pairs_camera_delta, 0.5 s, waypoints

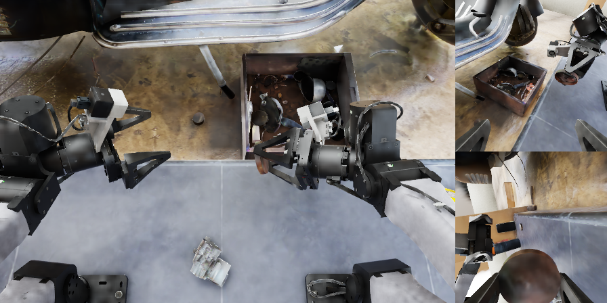R 70 12 620, -89 -6 45, 37 48 80, 60. L -126 -28 581, 88 -26 39, 44 74 -50, 92. Camera 884, 1 -37 -93

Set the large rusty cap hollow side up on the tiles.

R: position x=-53 y=-29 z=-31 rotation rx=+5.4 ry=-17.0 rz=+2.0 grip=-11 | L: position x=+39 y=+3 z=-7 rotation rx=+11.0 ry=+12.0 rz=+7.7
